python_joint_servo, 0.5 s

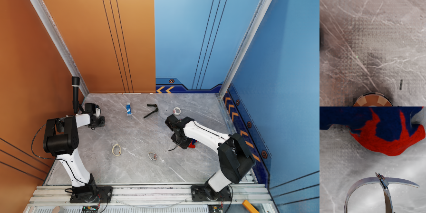R joints 36 91 61 -58 11 74, 245 -171 84, 15 -14 -98, -63 -78 1, 38. L joints 9 112 64 -14 1 0, 435 375 22, 48 7 -88, 15 -99 0, 38. Camera -133 -31 855, 66 -1 -75, -1 -100 1
right.servo_j([0.620, 1.588, 1.066, -1.016, 0.192, 1.295])
right.gripper.move(0.038)
left.servo_j([0.155, 1.946, 1.111, -0.244, 0.015, 0.006])
left.gripper.move(0.038)

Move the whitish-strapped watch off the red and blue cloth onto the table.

right.servo_j([0.620, 1.583, 1.067, -1.023, 0.192, 1.295])
right.gripper.move(0.020)
left.servo_j([0.155, 1.946, 1.111, -0.246, 0.015, 0.006])
left.gripper.move(0.029)
